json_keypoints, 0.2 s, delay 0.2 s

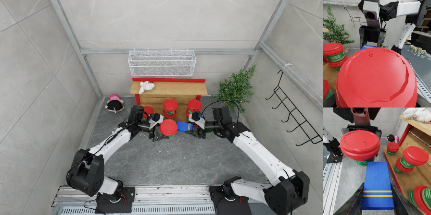R 267 -83 252, 26 84 -48, 96 -25 8, 49. L 252 27 247, -13 -98 -17, -99 13 3, 77. Camera -118 64 879, 64 -1 -77, -1 -100 0
{"right": {"points": [236.0, -183.5, 308.8, 233.4, -73.9, 248.8, 300.3, -91.2, 254.4]}, "left": {"points": [267.7, 143.7, 267.5, 203.8, 32.8, 249.0, 299.6, 20.2, 245.8]}}

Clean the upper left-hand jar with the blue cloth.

{"right": {"points": [180.6, -159.8, 315.0, 210.9, -58.2, 257.3, 235.5, -69.1, 257.3]}, "left": {"points": [257.6, 137.3, 268.1, 246.5, 16.1, 248.7, 301.4, 24.3, 246.1]}}
